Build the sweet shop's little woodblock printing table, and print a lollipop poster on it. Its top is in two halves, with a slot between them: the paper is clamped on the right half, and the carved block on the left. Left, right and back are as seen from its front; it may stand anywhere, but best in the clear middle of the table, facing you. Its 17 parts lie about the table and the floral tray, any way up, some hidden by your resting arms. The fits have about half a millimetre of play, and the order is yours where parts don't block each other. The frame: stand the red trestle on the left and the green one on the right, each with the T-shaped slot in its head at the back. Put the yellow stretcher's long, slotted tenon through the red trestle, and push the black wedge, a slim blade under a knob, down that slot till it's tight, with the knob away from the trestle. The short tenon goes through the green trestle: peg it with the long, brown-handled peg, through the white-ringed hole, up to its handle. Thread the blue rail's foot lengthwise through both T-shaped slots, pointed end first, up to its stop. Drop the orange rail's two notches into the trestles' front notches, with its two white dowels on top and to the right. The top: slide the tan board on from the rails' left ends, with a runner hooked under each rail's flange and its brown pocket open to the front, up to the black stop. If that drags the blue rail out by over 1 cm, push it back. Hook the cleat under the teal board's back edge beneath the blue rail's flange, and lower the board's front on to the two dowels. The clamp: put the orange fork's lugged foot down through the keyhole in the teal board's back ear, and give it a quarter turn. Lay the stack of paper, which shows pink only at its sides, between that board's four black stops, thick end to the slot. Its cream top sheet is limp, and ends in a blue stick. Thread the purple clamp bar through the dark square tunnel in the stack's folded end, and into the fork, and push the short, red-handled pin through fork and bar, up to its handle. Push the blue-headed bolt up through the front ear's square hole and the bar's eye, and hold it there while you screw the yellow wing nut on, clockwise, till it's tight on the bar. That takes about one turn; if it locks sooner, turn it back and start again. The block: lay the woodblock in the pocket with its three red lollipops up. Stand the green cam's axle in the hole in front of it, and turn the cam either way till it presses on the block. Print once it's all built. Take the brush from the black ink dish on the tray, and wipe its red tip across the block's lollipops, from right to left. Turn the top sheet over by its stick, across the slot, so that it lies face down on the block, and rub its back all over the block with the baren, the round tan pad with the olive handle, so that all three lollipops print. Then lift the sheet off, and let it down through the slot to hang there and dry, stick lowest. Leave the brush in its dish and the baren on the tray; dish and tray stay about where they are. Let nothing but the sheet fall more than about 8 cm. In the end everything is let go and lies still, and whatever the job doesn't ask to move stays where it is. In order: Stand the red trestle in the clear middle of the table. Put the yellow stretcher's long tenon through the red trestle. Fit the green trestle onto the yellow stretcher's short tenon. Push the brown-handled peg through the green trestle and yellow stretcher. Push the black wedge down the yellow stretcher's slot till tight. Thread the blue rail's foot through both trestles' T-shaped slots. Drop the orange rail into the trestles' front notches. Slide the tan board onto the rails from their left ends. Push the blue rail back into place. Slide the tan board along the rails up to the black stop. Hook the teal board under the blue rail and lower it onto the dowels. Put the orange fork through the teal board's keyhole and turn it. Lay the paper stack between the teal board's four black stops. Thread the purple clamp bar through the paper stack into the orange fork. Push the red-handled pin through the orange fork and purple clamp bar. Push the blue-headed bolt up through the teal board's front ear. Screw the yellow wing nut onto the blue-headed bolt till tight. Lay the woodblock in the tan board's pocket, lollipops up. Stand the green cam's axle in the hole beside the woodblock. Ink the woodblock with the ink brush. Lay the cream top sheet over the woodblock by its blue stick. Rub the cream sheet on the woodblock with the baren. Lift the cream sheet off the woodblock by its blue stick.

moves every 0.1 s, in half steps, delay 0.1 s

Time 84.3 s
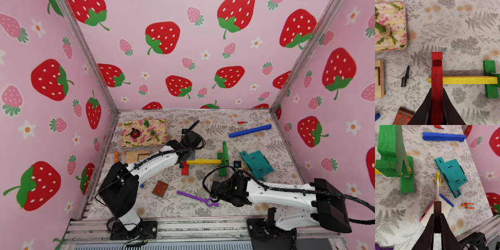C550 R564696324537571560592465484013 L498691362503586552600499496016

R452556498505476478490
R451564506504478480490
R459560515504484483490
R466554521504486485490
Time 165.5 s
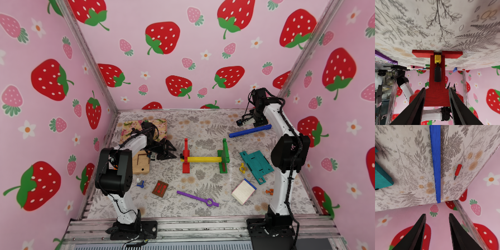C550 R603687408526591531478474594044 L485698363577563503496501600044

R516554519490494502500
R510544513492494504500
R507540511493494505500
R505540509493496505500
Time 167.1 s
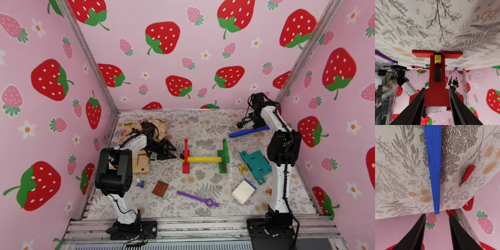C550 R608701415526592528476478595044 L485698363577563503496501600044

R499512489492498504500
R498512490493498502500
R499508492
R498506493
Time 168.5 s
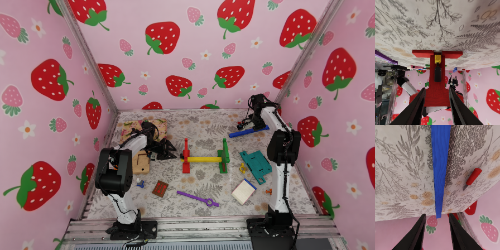C550 R608706414524594524476482595044 L485698363577563503496501600044

R509536518
R506524518506498502500
R505518519506498502500
R506516515506498502500
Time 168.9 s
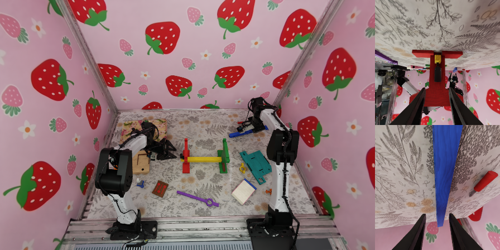C550 R609711415523594524475482595044 L485698363577563503496501600044

R504516514
R504516514
R504518514
R505518512
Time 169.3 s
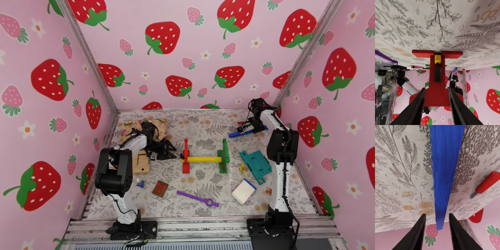C550 R610714416522594525475481595044 L485698363577563503496501600044

R504514508
R502506507
R502504507
R502502507
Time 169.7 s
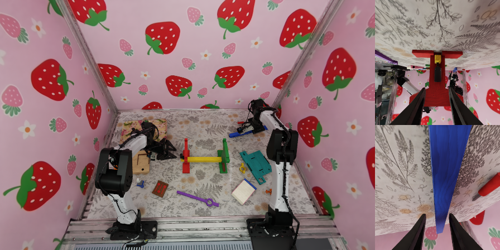C550 R610715416522594525475481595044 L485698363577563503496501600044

R502500507
R500502506
hold
hold
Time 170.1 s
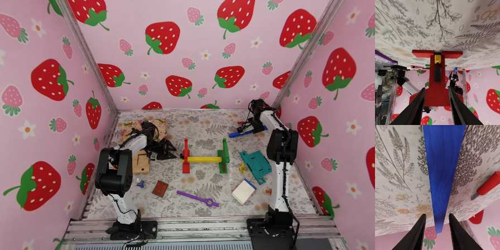C550 R611715417522594526475479595044 L485698363577563503496501600044

hold
hold
hold
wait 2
R498500499500500500460
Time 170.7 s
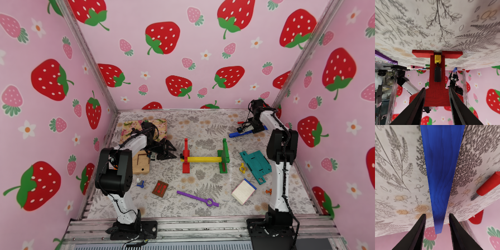C550 R611715417522594526475479595044 L485698363577563503496501600044

R500500497500500500460
R500500500500500500476
R500500497498500499481
R500500497498500499481
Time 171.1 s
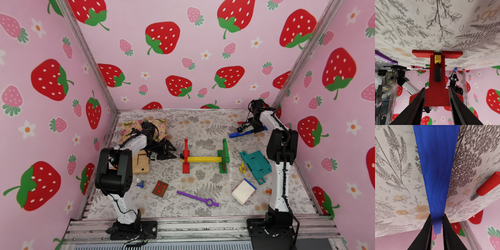C550 R611715417522594527475479595020 L485698363577563503496501600044

R500498497498500499481
R500482497
R500466497
R500452500
R500438503
R499448507
R500464506
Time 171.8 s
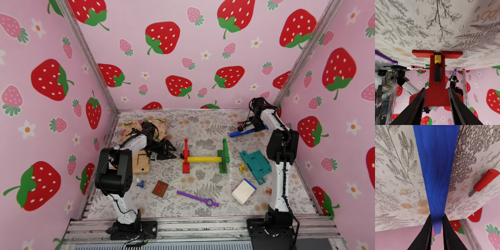C550 R611710417522594526475480595020 L485698363577563503496501600044

R499478502
R500480503
R499478507
R501478508
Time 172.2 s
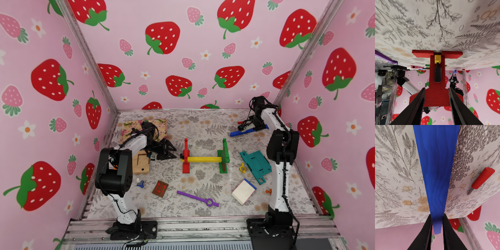C550 R610710416522595524475481595020 L485698363577563503496501600044

R499480510506500500490
R499486507
R500492503
R500492503
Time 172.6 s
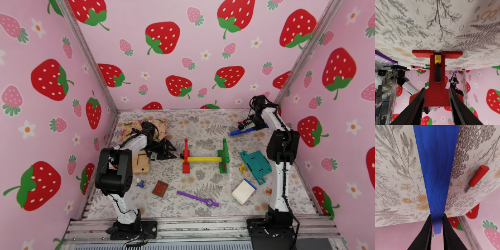C550 R611709417522594526475480595020 L485698363577563503496501600044

R500494503
R499494502
R500494503
R502494501
R500494500
R500494500
R500494500
R500494500
R500494500
R492496472496514502490
R484496445489528504490
R480492418485542506490
R479484404482548503490
R478486398480552502490
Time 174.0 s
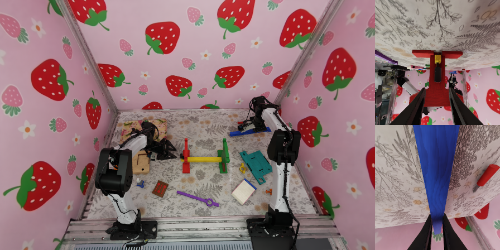C550 R609708408522596517490485598020 L485698363577563503496501600044

R481492398480554499490
R489498423484540497490
R494512427484538497490
R494518435485534496490
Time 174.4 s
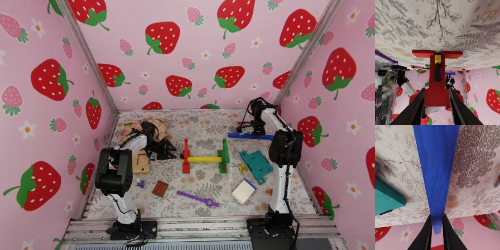C550 R607707398524597505510492599020 L485698363577563503496501600044

R493520434484532494490
R494514445487526494490
R495514459491518495490
R496516471494512495490
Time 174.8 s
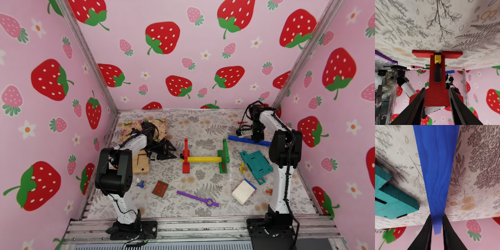C550 R606711391525597496523498597020 L485698363577563503496501600044

R498516477495508496490
R497516485497506497490
R498516487498504496490
R498518490
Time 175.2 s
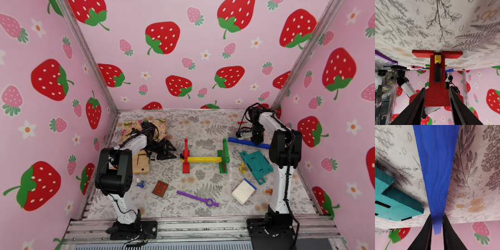C550 R606713389526597494525499597020 L485698363577563503496501600044

R498520490
R496518492
R496514492
R496510492
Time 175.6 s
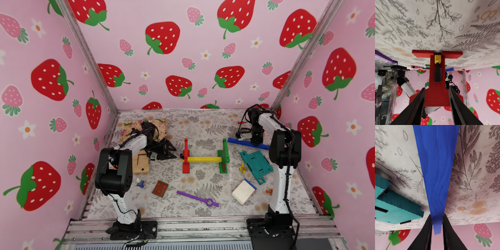C550 R606715389526596494526499597020 L485698363577563503496501600044

R496508492
R496508492
R498508490
R498508490
R498506490
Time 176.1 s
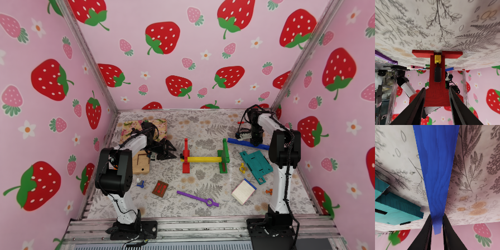C550 R606715389527596495526498597020 L485698363577563503496501600044

R498506493
R498506493
R498506493
R498504493
R498504493
R498504493
R500504494
R500504494
R500504494
R500504494
R500504494
R500504494
R500504494
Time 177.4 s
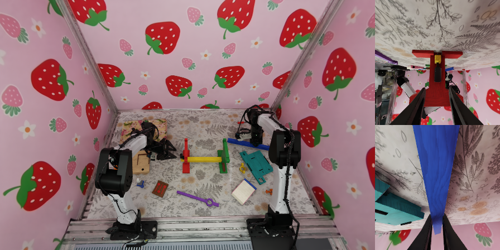C550 R606715388527596495526498596020 L485698363577563503496501600044

R500502497
R500500500500500500490
R500500500500500500530
R500500500500500500530
R500500503500500500524
R501494511
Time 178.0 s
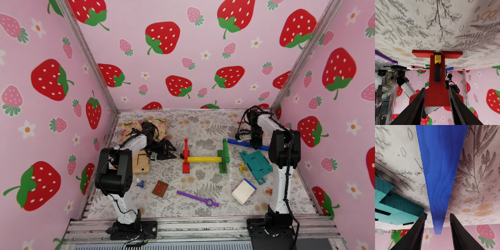C550 R606716386528596492527501596048 L485698363577563503496501600044

R501494517507500501500
R501494517507500501500
R501494517507500501500
R501494517506500500500
R501496514
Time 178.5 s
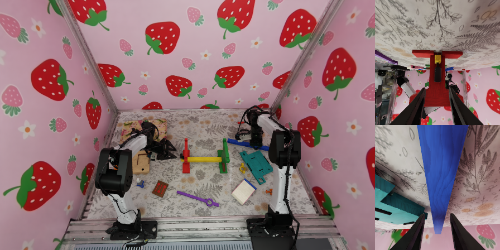C550 R606715387528596493527500596048 L485698363577563503496501600044

R502498510
R502504501
R500504500
R501504498
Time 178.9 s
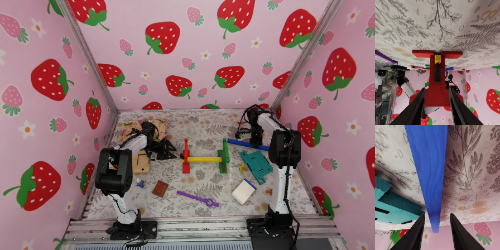C550 R606715388528596495527498596048 L485698363577563503496501600044

R501504498
R501504498
R501504498
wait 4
R494476500
R486452501
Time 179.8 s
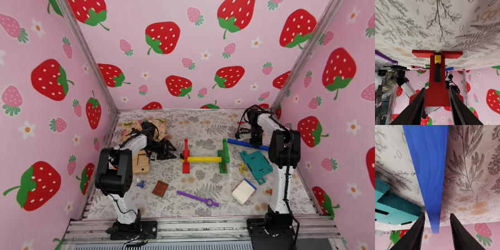C550 R606715388528596494527498596048 L485698363577563503496501600044

R498438499499500504494
R512438489496502507494
R542450472496502515500
R564456465497500519500
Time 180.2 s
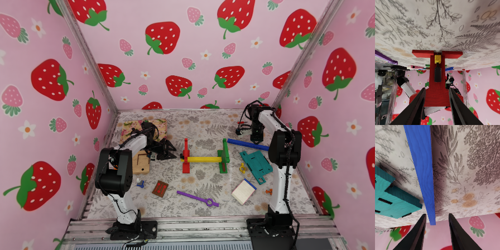C550 R607708390525597496527497596043 L485698363577563503496501600044

R574458465499500520500
R572454464505496519500
R560456466506492521500
R550460469507492519500
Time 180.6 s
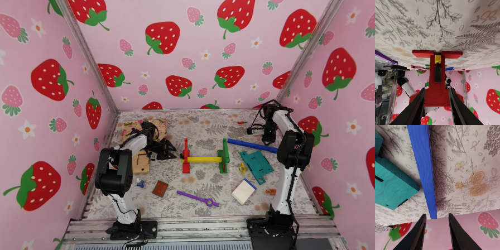C550 R621706385517598494531501595043 L485698363577563503496501600044

R528466482508490515500
R523478482507492514500
R517484486508492512500
R519488487508494512500
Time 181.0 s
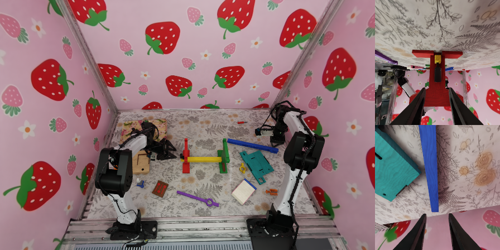C550 R627705383510599495529502596043 L485698363577563503496501600044

R519484490508494509500
R519480493510496506500
R514480493509496505500
R509482492509496505500
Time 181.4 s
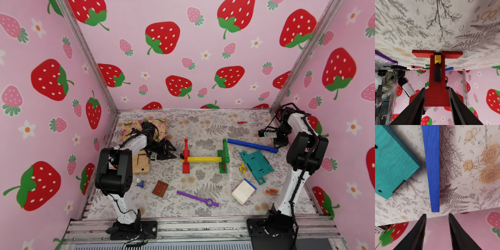C550 R631707381507600495529503596043 L485698363577563503496501600044

R511480493509496505500
R512480492509496505500
R509478495509498505500
R503476497507498504500
